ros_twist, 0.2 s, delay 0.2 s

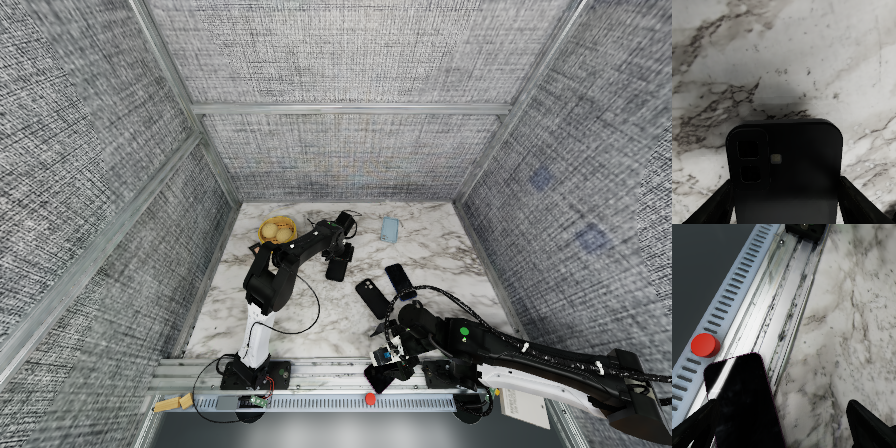R 44 -63 92, -10 66 -75, 94 30 14, 93. L 394 47 43, 23 -14 -96, -26 -96 7, 74. Camera -60 64 795, 64 0 -77, -1 -100 0

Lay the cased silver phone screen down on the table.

right_twist: {linear: {x: -0.011, y: -0.004, z: -0.022}, angular: {x: -0.18, y: -0.16, z: 0.29}}
right_gripper: {position: 0.094}
left_twist: {linear: {x: 0.000, y: -0.002, z: 0.001}, angular: {x: -0.01, y: 0.00, z: 0.01}}
left_gripper: {position: 0.052}
